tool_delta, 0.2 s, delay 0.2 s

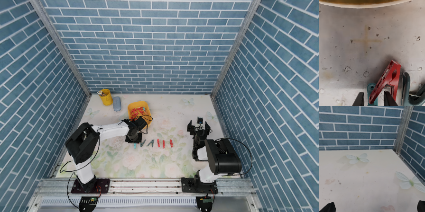R 275 751 485, 22 13 97, 97 -11 -20, 92. L -154 854 396, -2 99 15, 100 2 -2, 24. Camera 879, 1 77 64, 100 -1 0

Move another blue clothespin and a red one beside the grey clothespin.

R500500500500500500500 L511506493498505497501
